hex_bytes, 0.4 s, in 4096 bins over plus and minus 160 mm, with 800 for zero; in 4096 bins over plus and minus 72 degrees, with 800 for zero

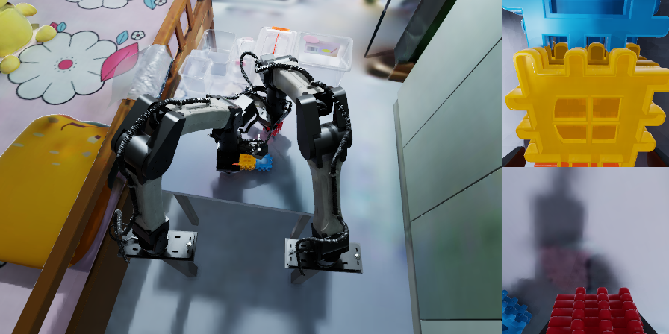R 75 778 556, 0 100 -1, 61 0 79, 49. L -61 812 449, 0 100 0, -4 0 -100, 93. Camera 828, 0 89 46, 100 0 0

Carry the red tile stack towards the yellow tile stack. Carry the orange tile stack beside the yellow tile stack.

80080080080080080099073980F6D57FF7FF7FB000
